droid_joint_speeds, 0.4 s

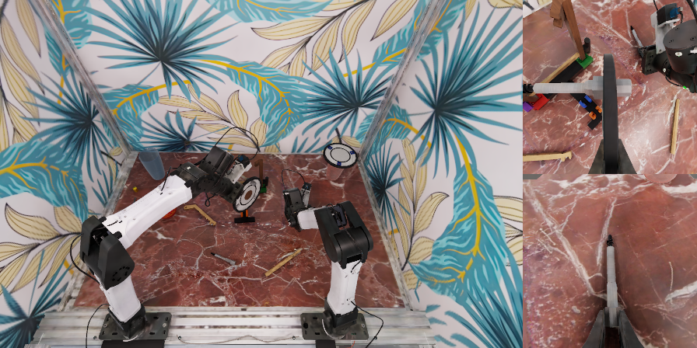R joints 17 112 52 10 29 30, 437 -249 15, 67 -28 -69, -39 -92 0, 14. L joints -37 105 98 -48 9 0, 367 -3 220, 36 -46 -81, -66 -74 13, 9. Camera -110 -60 911, 63 -2 -78, 0 -100 2

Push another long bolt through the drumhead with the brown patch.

[0.00, -0.20, 0.07, -0.27, 0.02, -0.01, 1.00, -0.01, -0.11, -0.24, 0.27, 0.18, 0.04, 1.00]
